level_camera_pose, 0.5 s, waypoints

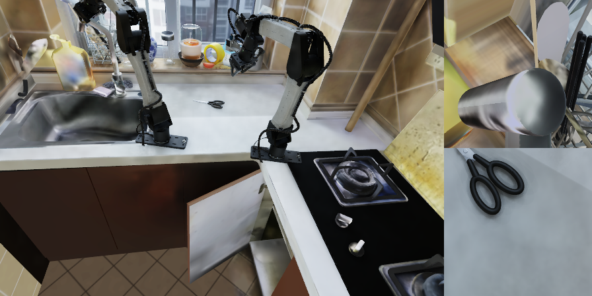R 105 454 1026, -20 91 35, 79 -6 61, 49. L -548 326 1171, -55 63 55, 50 -28 82, 58. Camera 663, 5 65 75, 100 -8 0
R526613507480591535579494561049 L363581543445563555550472582058

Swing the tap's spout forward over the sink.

R532605504474580554588497548050 L362587547449565556551471581058
